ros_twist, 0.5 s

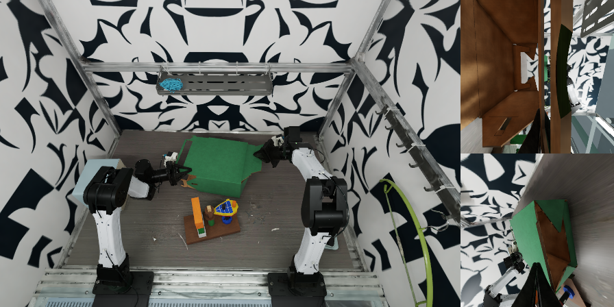R 464 -178 179, 39 70 -59, -33 -49 -81, 0. L 412 113 126, 23 -97 0, 1 0 100, 2. Camera -114 -63 914, 62 0 -78, 1 -100 1

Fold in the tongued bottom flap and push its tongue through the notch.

right_twist: {linear: {x: 0.000, y: 0.000, z: 0.000}, angular: {x: 0.01, y: 0.00, z: 0.01}}
right_gripper: {position: 0.000}
left_twist: {linear: {x: 0.000, y: 0.000, z: 0.000}, angular: {x: 0.00, y: 0.00, z: 0.00}}
left_gripper: {position: 0.000}
